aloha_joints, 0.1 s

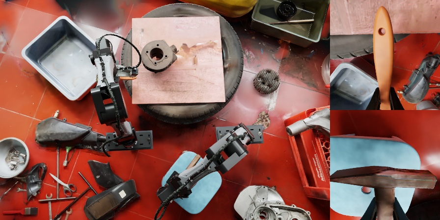R joints 124 118 69 -42 -1 -16, -199 36 182, -1 -2 -100, 65 76 -2, 24. L joints 11 97 64 -58 2 103, 284 302 272, -1 -2 -100, -100 3 1, 16. Camera -159 97 1549, 22 -1 -98, -5 -100 0
[0.195, 1.696, 1.119, -1.005, 0.027, 1.799, 0.17, 2.172, 2.058, 1.207, -0.726, -0.021, -0.271, 0.25]

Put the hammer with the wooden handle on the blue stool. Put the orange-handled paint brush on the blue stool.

[0.143, 1.607, 1.101, -1.055, 0.012, 1.803, 0.00, 2.204, 2.168, 1.211, -0.628, 0.004, -0.192, 0.00]
